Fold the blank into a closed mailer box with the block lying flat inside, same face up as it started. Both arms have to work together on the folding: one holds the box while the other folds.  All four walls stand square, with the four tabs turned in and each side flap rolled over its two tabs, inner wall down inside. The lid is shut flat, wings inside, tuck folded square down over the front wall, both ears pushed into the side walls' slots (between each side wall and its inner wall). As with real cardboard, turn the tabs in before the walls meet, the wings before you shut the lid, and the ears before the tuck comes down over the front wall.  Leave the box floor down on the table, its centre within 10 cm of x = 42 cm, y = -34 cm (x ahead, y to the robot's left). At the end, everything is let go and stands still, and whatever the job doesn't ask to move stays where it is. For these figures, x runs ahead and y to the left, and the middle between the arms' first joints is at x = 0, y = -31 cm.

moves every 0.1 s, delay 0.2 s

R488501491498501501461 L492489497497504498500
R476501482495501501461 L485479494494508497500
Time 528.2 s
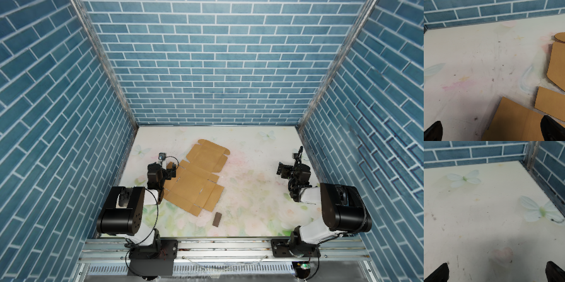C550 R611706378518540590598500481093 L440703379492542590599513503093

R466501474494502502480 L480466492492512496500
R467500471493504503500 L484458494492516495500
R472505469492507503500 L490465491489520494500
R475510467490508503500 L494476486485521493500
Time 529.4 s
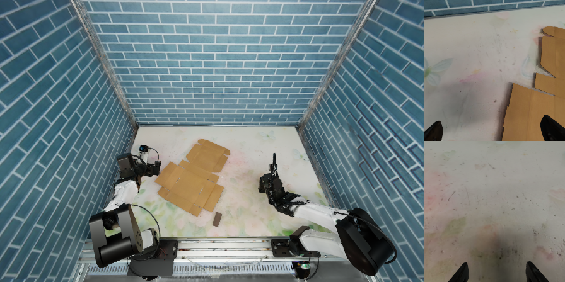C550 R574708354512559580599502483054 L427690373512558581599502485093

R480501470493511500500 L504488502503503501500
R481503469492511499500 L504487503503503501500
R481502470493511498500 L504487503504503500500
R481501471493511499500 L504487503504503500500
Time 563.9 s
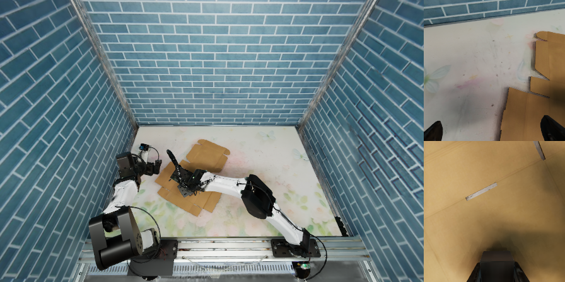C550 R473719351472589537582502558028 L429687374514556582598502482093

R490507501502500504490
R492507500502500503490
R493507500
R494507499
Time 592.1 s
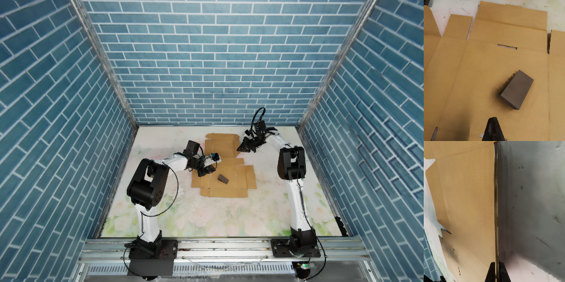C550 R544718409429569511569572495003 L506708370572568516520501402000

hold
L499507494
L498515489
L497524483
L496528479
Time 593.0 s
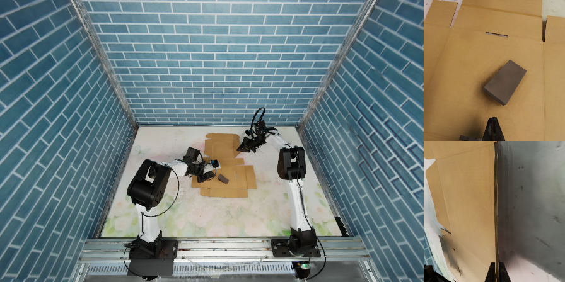C550 R544718409429569511569572495003 L506715364573567516518504402000

L509514496497498502500
L508512496497498502500
L503509499497497502500
L499505503498497502500
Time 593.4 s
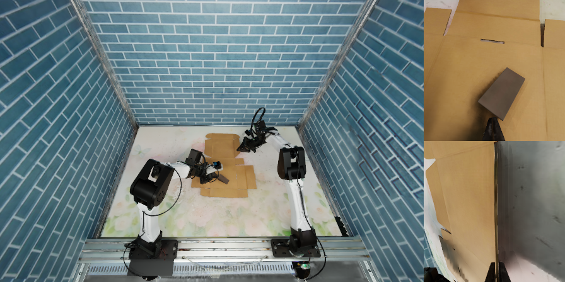C550 R544718409429569511569572495003 L510717363574566514516503401000

L493497509499496503500
L490491514499496503500
L487487516498497503500
L484485516498497503500
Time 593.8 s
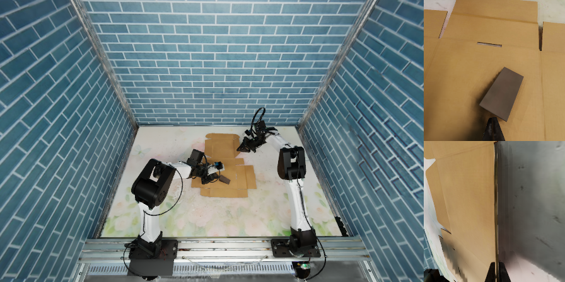C550 R544718409429569511569572495003 L511716364574566514516503401000

L482484514498498503500
L483484511497499503500
L487489504496500502500
L491494499497500502500
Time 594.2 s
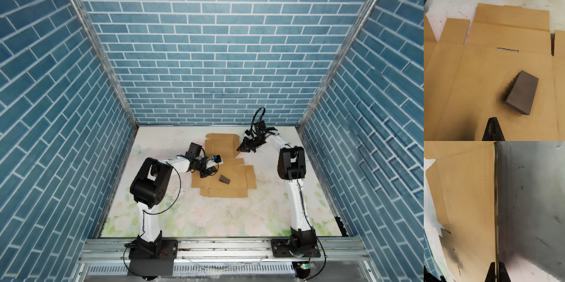C550 R544718409429569511569572495003 L508709372573566517518505402000

L493501493496500502500
L495502493496499501500
L495500495
L496500496
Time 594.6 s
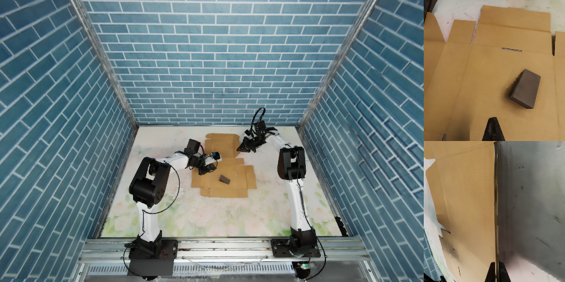C550 R544718409429569511569572495003 L507708372573567515518503402000

L495500496
L495500496
L495500496
L495500496
L495500496
L496500497
L496499497
L497499497
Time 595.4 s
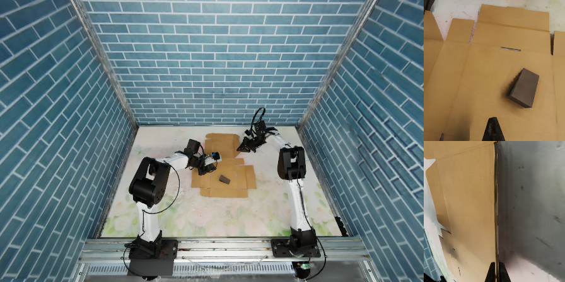C550 R544718409429569511569572495003 L507709372572567515518502402000

L498499497
L498499498
L498499498
L498499498
L498499498
L499498498
L499498498
L499498498
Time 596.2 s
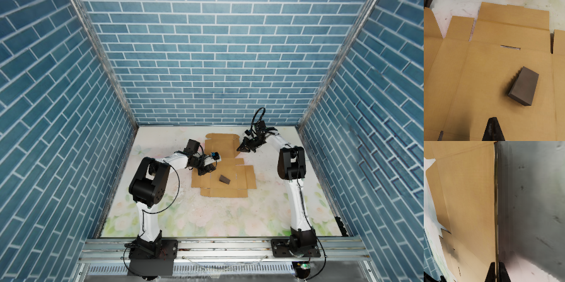C550 R544718409429569511569572495003 L506709371572568514518502402000

L499497499
L500497499
L500497499
L500497499
L511500503501493500500
L522502506501485500500
L529505512502479500500
L534504516504476501500
L525506521505479500500
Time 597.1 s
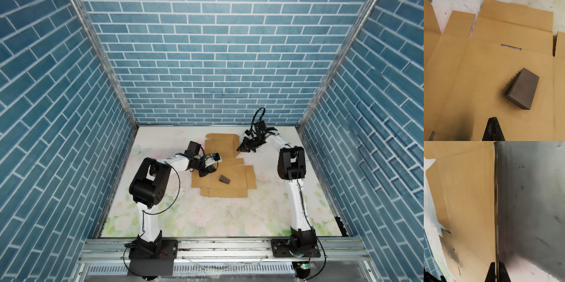C550 R544718409429569511569572495003 L510712369570569517526498403000

L515512523505481500500
L504522519504486500500
L498533514502490501500
L495538509502494502500
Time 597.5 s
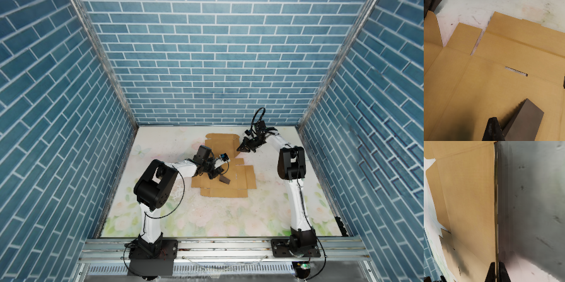C550 R544718409429569511569572495003 L518712372568567530540500408000

L495534507502496502500
L496526506503497502500
L497517508504497501500
L495521505502497502500
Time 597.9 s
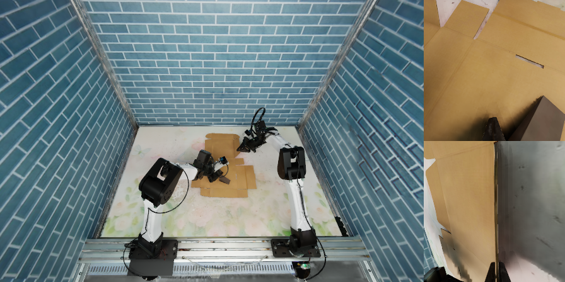C550 R544718409429569511569572495003 L517720372567568531542500409000

L494524504501497503500
L493527502500497503500
L491530501499497504500
L490532499498497505500
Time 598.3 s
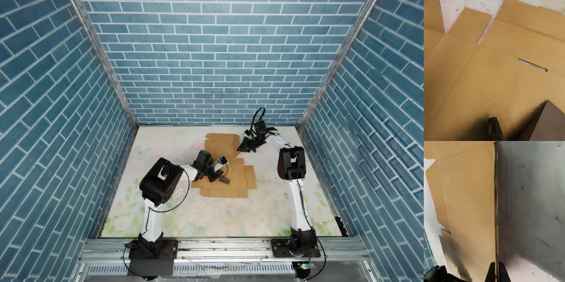C550 R544718409429569511569572495003 L518720373569564533542502409000

L489535497497496506500
L489536496497496506500
L488535496496496507500
L488535496495496507500
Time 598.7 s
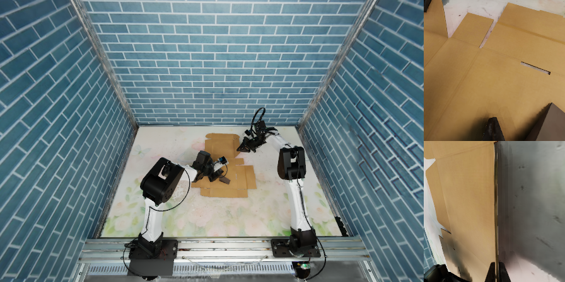C550 R544718409429569511569572495003 L518720374570562535542504409000

L488536495494496508500
L488536495494496508500
L488535494494496508500
L488536494494496508500
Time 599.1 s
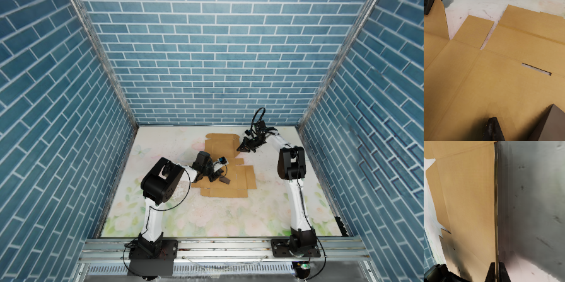C550 R544718409429569511569572495003 L518720374571561536542504409000

L488536494494496508500
L487536494494496508500
L487536494493496508500
L487536494493496508500
L488536494493496508500
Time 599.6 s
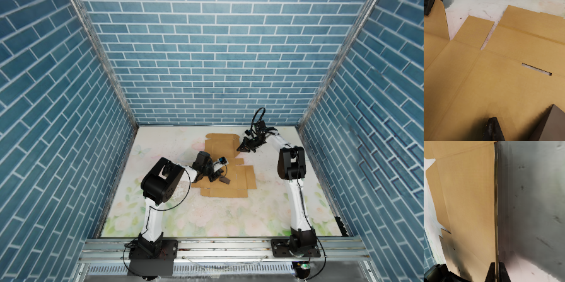C550 R544718409429569511569572495003 L519720374571561536542505409000

L488536494493496508500
L487536494493496508500
L487536494493496508500
L488535494493496508500
L488536494493496508500
L487536494493496508500
L487536494493496508500
L487536494493496508500
L487535494493496508500
L488536494493496508500
L488535493493496508500
L488535493493496509500
L487535492493496509500
L487535492492496509500
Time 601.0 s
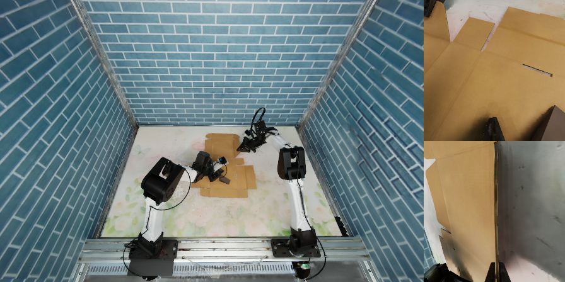C550 R544718409429569511569572495003 L519720374571560536542505409000

R500493498508500500498 L487535492492496509500
R500485496516500500498 L487535492492496509500
R501479494523501499498 L487535492493496509500
R500473495526501498498 L487535492493496509500
R498470496529499498498 L487533493493496509500
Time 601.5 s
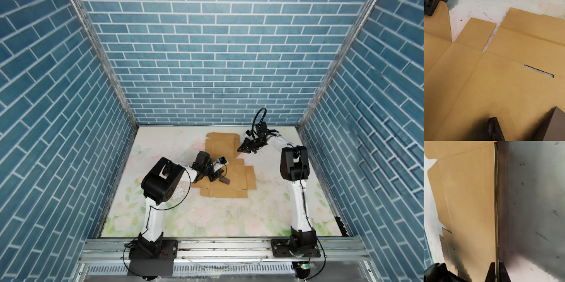C550 R546717407429567522569572502003 L519720375572559536541505409000

R495466496531498499498 L486533492492496509500
R494464494532496502498 L486533492492496509500
R493461493533494504498 L486533492492496510500
R492462494529492508498 L485533493492495510500
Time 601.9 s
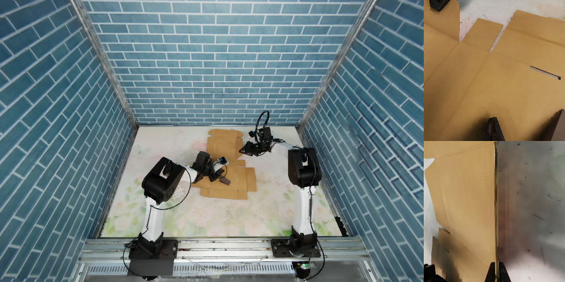C550 R547715404432562540572568517003 L519720374573559536541505409000

R491462496526489510498 L485533493492495510500
R492467499515486515498 L485533493492495510500
R491470501506483519498 L485533493493495510500
R490472502501481523498 L485533493493495510500
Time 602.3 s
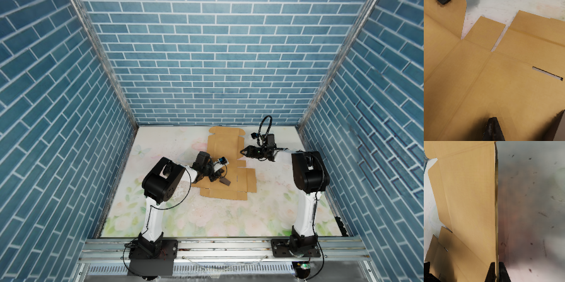C550 R548713403428553546568568528003 L519720374573559536541505409000

R490476503498480525498 L485533493493495510500
R490472497505482522498 L485533493492495510500
R490468492513483520498 L485533493492495510500
R490463486522485517498 L485533492492495510500
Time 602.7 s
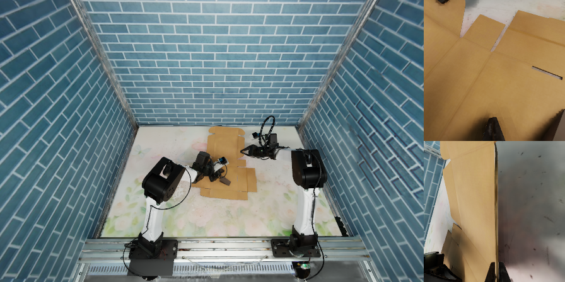C550 R548714405418544537555579529003 L519720375573559536541505409000

R490461482528484516498 L485533492492495510500
R490460479530484515498 L485533492492495510500
R490459477531484514498 L485533492492495510500
R491459474532483512498 L485533492492495510500
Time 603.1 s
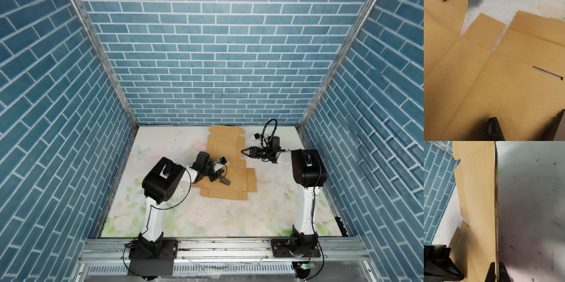C550 R548713403413529539546577545003 L520720375573559536541505409000

R490458472534482511498 L485533492492495510500
R489460469534483509498 L485533492492495510500
R489463467534484507498 L485533492492495510500
R488467471528484505498 L485533492492495510500
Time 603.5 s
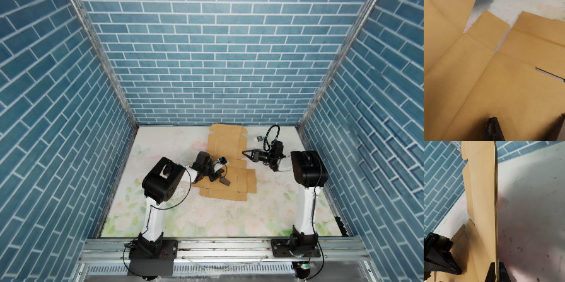C550 R549710400410515541541565564003 L520720375573559536541505409000

R488471472526484504498 L485533492492495510500
R488474473524485503498 L485533492492496510500
R488476472523485503498 L485533492492495510500
R488479475519486503498 L485533492492495510500
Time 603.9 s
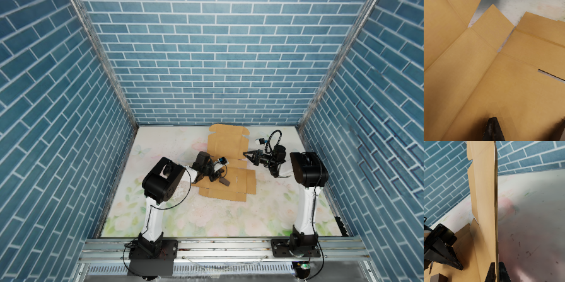C550 R549706397409506541538551577003 L519720375573559536541505409000

R488482476517486502498 L485533492492495510500
R489483476517487502498 L485533492492496510500
R489485475517487502498 L485533492492496510500
R489486475517487502498 L485533492492495510500
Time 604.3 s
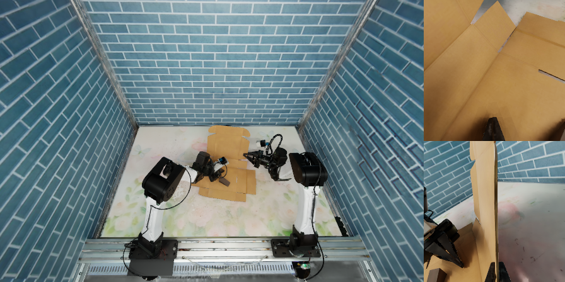C550 R549704395408501540537541584003 L519720375573559536541505409000

R489487477513488501498 L485533492492495510500
R490488480509488501498 L485533492492495510500
R490489482506489501498 L485533492492496510500
R490490483505489501498 L485533492492496510500
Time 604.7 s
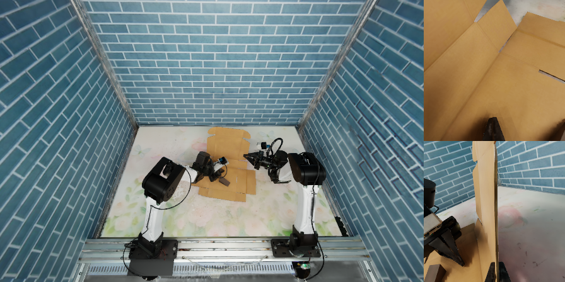C550 R548703393408497538535532588003 L519720375573559536541506409000

R490490483505489501498 L485533492492496510500
R490490484505489501498 L485533492492495510500
R490490484505489501498 L485533492492495510500
R490490484505489501498 L485533492492495510500
